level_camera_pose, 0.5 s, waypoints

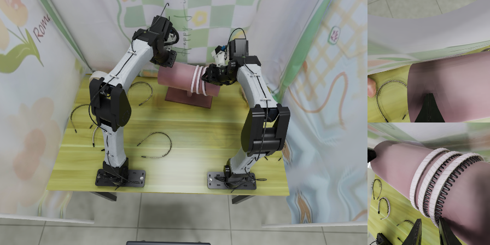R 103 680 561, -57 73 38, 82 54 19, 23. L -60 671 644, 18 87 47, 93 1 -37, 0. Camera 885, 1 89 46, 100 -2 0
R526670390443573538582554519023 L485668411518587547593501463000

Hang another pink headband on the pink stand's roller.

R532659388448574542585549519023 L485675409516590539592500461000
